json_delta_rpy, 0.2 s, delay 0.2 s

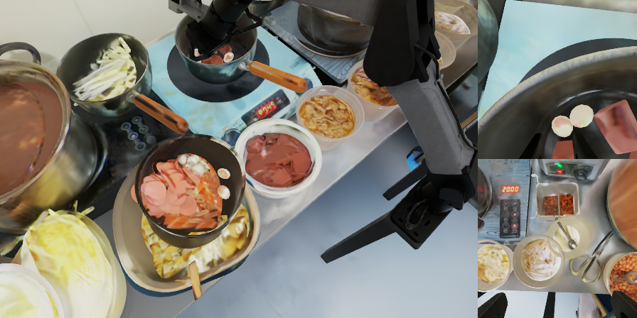R 267 -270 314, 46 2 -89, 1 -100 -1, 92. L 561 406 117, 42 28 -86, 26 -95 -18, 28. Camera 111 665 591, 34 -29 -89, -64 -76 0

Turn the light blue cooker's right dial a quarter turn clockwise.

{"left": {"position": {"x": -18.6, "y": -13.1, "z": 20.3}, "rotation": {"roll": -0.7, "pitch": 0.6, "yaw": -0.3}, "grip": 0.31}}
